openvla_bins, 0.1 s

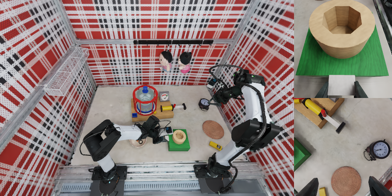R 415 8 753, -35 32 88, 70 -53 47, 75. L 125 268 798, 77 42 49, 0 75 -66, 36. Camera 837, 1 -66 -75

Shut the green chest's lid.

128 128 130 128 129 128 206 128 128 128 128 129 128 165
